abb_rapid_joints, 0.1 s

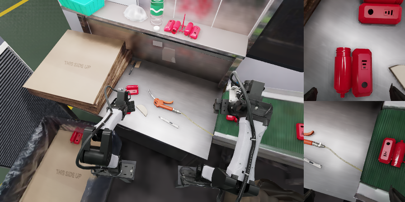R joints -14 77 100 -84 -6 -10, 276 -277 319, 52 -1 -86, -2 -100 0, 91. L joints -2 85 47 -18 -8 -13, 362 243 76, 56 13 -82, 23 -97 1, 91. Camera -106 35 962, 51 4 -86, 9 -100 2
T_ROB_R: MoveAbsJ [-13.5,76.6,100.2,-83.6,-6.0,-10.3], vmax, fine, tool0;
T_ROB_R: g_MoveTo 91.5;
T_ROB_L: MoveAbsJ [-2.1,85.1,46.6,-17.5,-8.2,-12.5], vmax, fine, tool0;
T_ROB_L: g_MoveTo 91.1;

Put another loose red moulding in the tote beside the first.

T_ROB_R: g_MoveTo 91.8;
T_ROB_L: MoveAbsJ [-2.2,87.1,44.2,-13.8,-8.3,-12.8], vmax, fine, tool0;
T_ROB_L: g_MoveTo 91.8;
